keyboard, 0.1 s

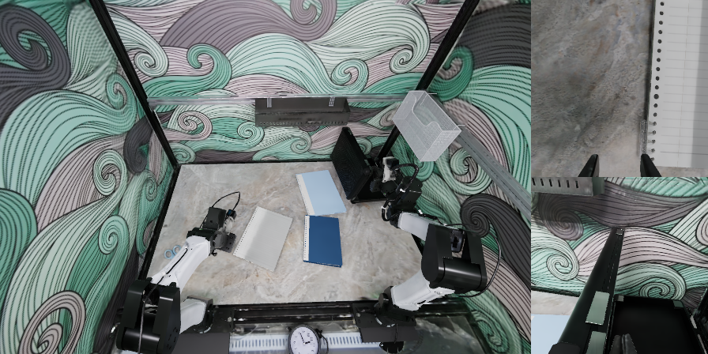R 442 653 591, -17 9 98, 98 -5 18, 0. L -157 821 362, 14 91 38, 95 -1 -32, 28. Camera 889, 0 76 64, 100 1 0

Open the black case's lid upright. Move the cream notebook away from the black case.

R> a2 f2 k1 L> d3 f4 s2 e1 x1
